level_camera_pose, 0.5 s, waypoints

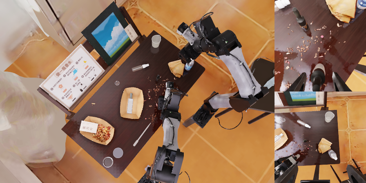R 221 927 463, -34 88 33, 69 -1 72, 92. L 155 1172 296, 0 81 58, 100 2 -3, 49. Camera 1230, 0 96 27, 100 0 0
R555732366466588533569499572092 L539793324500581558600502497049

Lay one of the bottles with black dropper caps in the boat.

L538792325501580560600501497010
